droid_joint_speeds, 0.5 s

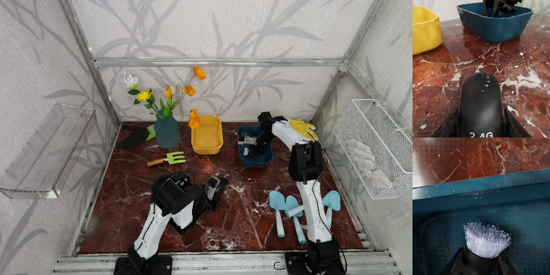R joints 13 148 130 -66 -21 -69, 505 -159 24, 5 36 -93, 98 -17 -2, 38. L joints -45 124 23 81 -8 -3, 305 31 22, 76 -56 -33, -60 -80 0, 51. Camera -155 98 900, 66 -3 -75, -2 -100 1

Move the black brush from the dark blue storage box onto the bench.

[0.01, -0.30, 0.16, -0.38, 0.00, 0.06, 1.00, -0.30, -0.02, 0.07, -0.17, -0.66, -0.26, 0.89]
